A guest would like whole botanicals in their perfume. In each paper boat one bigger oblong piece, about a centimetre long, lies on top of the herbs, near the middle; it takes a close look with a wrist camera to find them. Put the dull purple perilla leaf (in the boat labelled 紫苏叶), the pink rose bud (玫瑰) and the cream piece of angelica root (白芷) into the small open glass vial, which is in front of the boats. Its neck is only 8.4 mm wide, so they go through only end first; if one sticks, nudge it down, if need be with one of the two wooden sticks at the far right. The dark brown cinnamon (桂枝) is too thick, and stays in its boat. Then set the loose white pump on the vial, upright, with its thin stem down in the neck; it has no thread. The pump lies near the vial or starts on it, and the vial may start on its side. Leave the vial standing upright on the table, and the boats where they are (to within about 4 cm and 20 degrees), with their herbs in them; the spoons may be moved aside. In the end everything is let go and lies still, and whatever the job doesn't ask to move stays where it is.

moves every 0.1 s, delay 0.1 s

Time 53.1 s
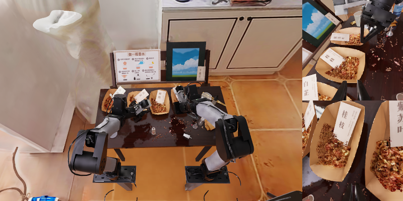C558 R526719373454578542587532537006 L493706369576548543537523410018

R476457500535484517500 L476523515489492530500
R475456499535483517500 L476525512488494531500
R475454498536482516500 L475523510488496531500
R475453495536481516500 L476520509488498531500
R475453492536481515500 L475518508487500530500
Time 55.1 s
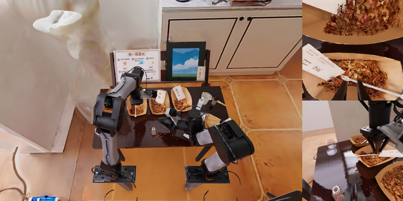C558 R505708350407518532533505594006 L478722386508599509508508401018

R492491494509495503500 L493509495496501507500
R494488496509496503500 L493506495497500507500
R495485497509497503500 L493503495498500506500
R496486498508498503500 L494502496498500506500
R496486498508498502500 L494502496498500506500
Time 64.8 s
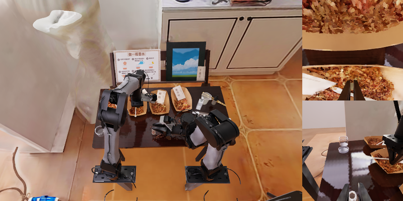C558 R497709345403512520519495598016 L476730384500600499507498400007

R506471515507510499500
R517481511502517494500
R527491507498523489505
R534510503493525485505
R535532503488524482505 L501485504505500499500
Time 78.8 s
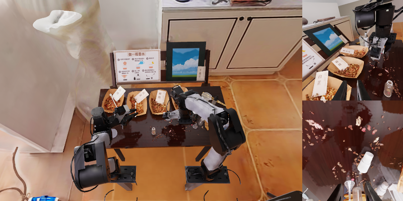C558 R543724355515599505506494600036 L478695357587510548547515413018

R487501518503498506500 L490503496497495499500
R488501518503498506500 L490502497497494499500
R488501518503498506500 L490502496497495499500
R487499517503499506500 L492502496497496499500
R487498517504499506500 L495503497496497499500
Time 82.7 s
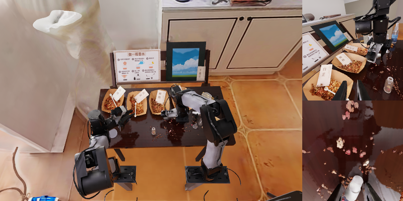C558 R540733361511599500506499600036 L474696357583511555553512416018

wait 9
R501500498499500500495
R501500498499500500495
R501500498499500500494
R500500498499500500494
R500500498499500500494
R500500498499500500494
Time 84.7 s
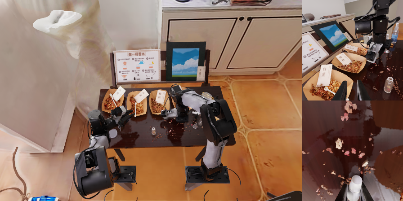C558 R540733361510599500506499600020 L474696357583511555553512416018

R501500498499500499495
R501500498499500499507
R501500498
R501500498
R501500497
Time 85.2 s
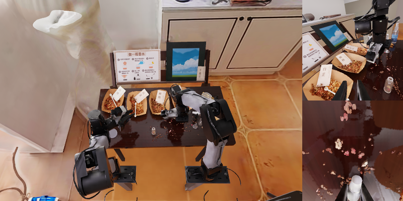C558 R540733361510599500506500600020 L474696357583511555553512416018

R501500497
R501500498
R501500498
R501500497
R501500497
R501500498
R501500497
R501500497
R501500497
R499478503507500503500
R496457509515500506500
R493450510520502512500
R490451509523504516500
R489470504520507519500
R487486502517508522500
R483491504516509524500
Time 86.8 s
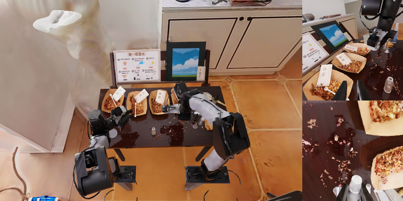C558 R538720361496598520512481597020 L474696357583511555553512416018

R480487509519509527500
R476482512521508529500
R476480512522507530500
R474478513522506531500
R474476514521505531500
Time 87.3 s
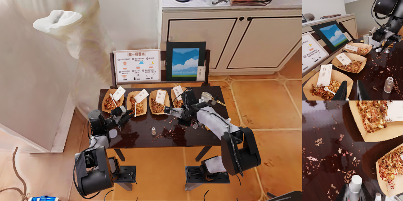C558 R534720359474590535529473592020 L474696357583511555553512416018

R473473515521503532500
R472471515521502533500
R471468513521500534500
R471466511521498534500
R471462510520496534500
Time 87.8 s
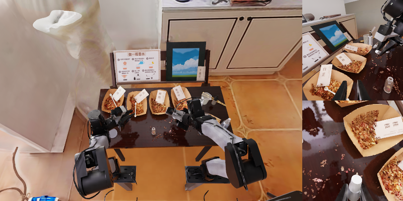C558 R527719359450572547542473587020 L474696357583511555553512416018

R471459509520494534500
R470456506519492534500
R471455503518490534500
R471456499516487533500
R473457496515484531500
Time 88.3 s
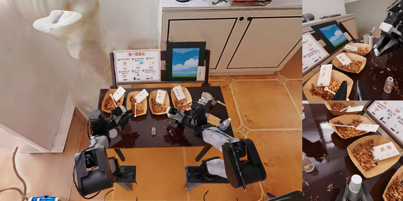C558 R519713359426545550546480586020 L474696357583511555553512416018

R473456493515481529500
R474456490515479528500
R475461485514477526500
R478466481513476523500
R484469482513481517500
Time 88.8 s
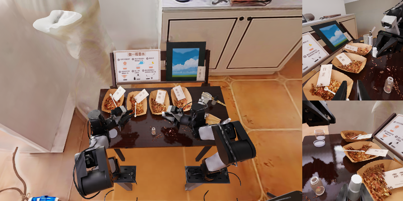C558 R509708358408519534532489594020 L474696357583511555553512416018

R488471481513484513500
R490475483513487510500
R491482484511489507500
R491487485509490506500
R491487485509491505500
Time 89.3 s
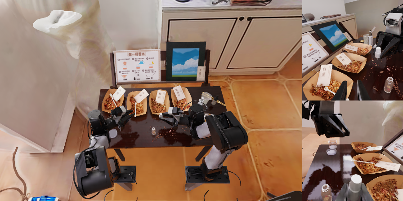C558 R506705354403509522521487597020 L474696357583511555553512416018

R491490487508493504500
R491491487508494503500
R493490490508495503500
R496490492508496503500
R497490494508497503500
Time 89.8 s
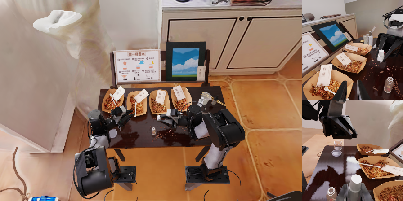C558 R504706352402508517516487598020 L474696357583511555553512416018

R498489494508497503500
R498489494507498503500
R498489494507498503500
R498489495507498502500
R498490494507498502500
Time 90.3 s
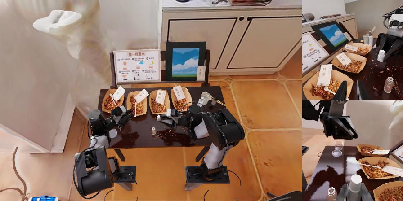C558 R504705352402507516515486598020 L474696357583511555553512416018

R498490494507498502500
R498490494506498502500
R498490494506498502500
R498490494507498502500
R498490494507498502500
R498490494507498502500
R498490494506498502500
R498490494506498502500
R498490495506498502500
R498490495506498502500
R498490495506498502500
R498490495506498502500
R499490495506498502500
R499491496506499502500
R500492497505499502500
R500494497504500501500
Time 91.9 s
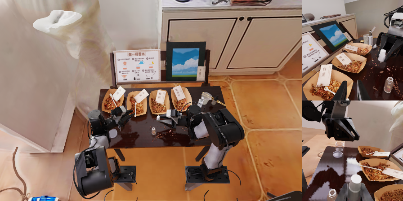C558 R504704351401506515514484598019 L474696357583511555553512416018

R500495497503500501500
R500496497
R500496497
R501496498
R501497498
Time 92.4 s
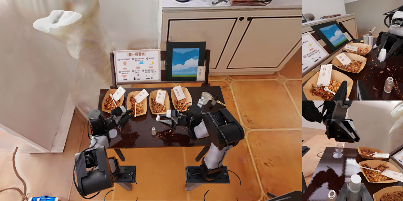C558 R503704351401505515513483598019 L474696357583511555553512416018

R501497498
R497501493502498500500
R493505489502496500500
R490509485503494500500
R490512485502494499500
R493512488502495499500
R495509490503496499500
R496509491502497499500
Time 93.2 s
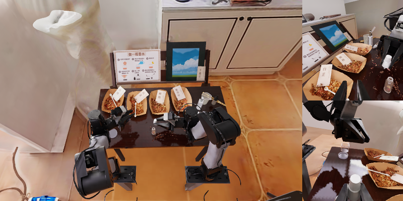C558 R499706347400506507506482598019 L474696357583511555553512416018

R496509491502497499500
R496509491502497500500
R498508493
R498507493502498500500
R498506492502498500500
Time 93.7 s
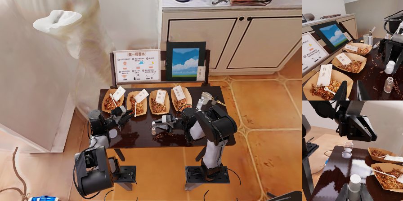C558 R497708345400506504503481598019 L474696357583511555553512416018

R498506493
R500506494
R501505496
R501505496
R501505496
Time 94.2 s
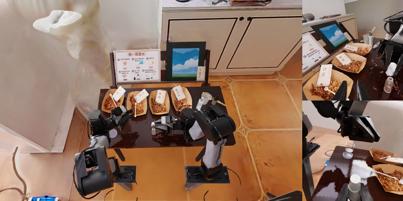C558 R497709344400506503502480598019 L474696357583511555553512416018

R502505496
R502505496
R501505496
R501505496
R501505496
R501505496
R502505496
R501504497
R501502499
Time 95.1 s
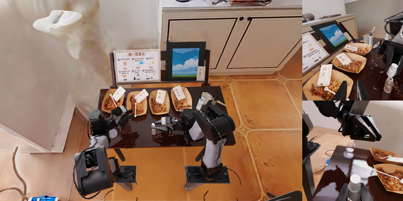C558 R497709343400506502501480598019 L474696357583511555553512416018

hold
hold
R500506502500500499500
R499509504499500499500
R499511505
R499506506500500499500
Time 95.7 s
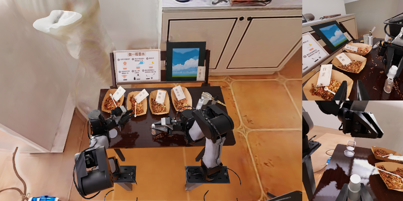C558 R497712343400507502501482598019 L474696357583511555553512416018

R499503506501500499500
R498502507501500500500
R500504504499500499500
R501505501497500499500
R501503501
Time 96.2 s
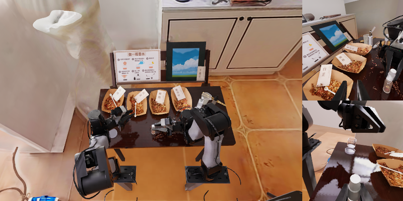C558 R497714343400508502500482598019 L474696357583511555553512416018

R501503501
R501503501
R501503501
R501502501
R501501501
hold
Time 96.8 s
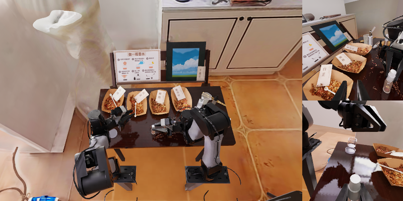C558 R497715343400508502500483599019 L474696357583511555553512416018

hold
R501501501
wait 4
R500501501499500499527
R500501501499500499527
R500501501499500499515
hold
R500498501
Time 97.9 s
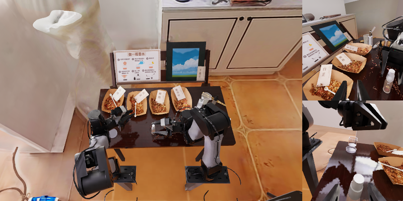C558 R497716342400509501500485599045 L474696357583511555553512416018

R499497502
R499497502
R499497502
R500496502
R500496502
R499496502
R499496502
R499496502
R500496502
R500496502
R499496502
R499496502
R499496502
R500496502
R499479503508500504500
R499463504514500506500
R502448504520501508500
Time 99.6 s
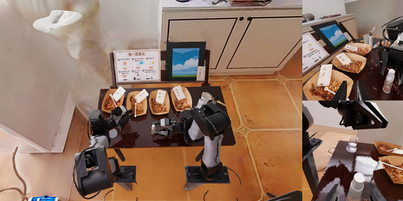C558 R497714342400509501500483599045 L474696357583511555553512416018

R505441503522502509500
R516460501515506506500
R523480501507509503500
R525493500502510501500
R520493501503508501500
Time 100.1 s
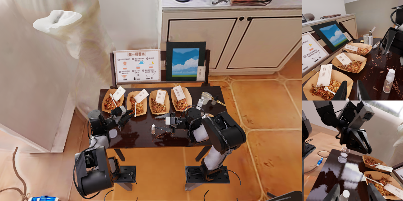C558 R502700343400502509508467594045 L474696357583511555553512416018

R516490501504507501500
R511492500504505501500
R510494499503504501500
R509497499501504501500
R511497499502505501500
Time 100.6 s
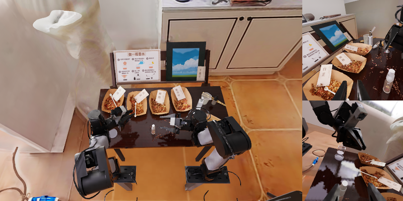C558 R507699343401501515514466593045 L474696357583511555553512416018

R511495499503505501500
R511493499503505501500
R508492500504504501500
R505493500504503501500
R503495499503502501500
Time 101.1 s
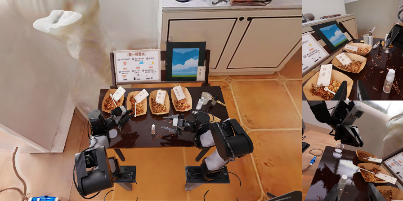C558 R510699343402501519518466592045 L474696357583511555553512416018

R503495499502502501500
R503495500503502501500
R502494500503502501500
R502494500503502501500
R502495500503501501500
R502495500503501501500
R502495500503502501500
R502495501502502501500
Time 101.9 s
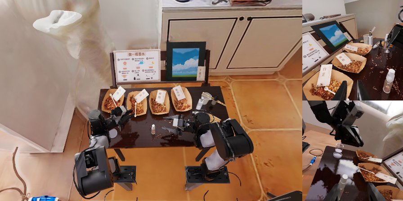C558 R510699343402501519518466592045 L474696357583511555553512416018

R502495501
R502495501
R502495501
R502495501
R502495501
R502495501
R502495501
R502496501
R501497501
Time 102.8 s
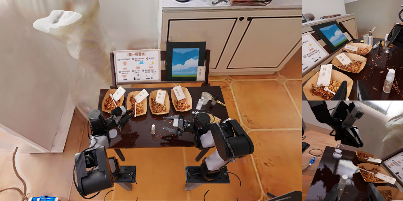C558 R510699343402501520518465592045 L474696357583511555553512416018

R501497501
R501497501
R501497501
R501497501
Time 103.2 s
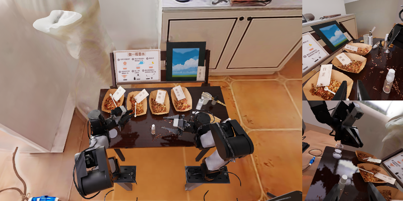C558 R510699343402501520518465592045 L474696357583511555553512416018

done
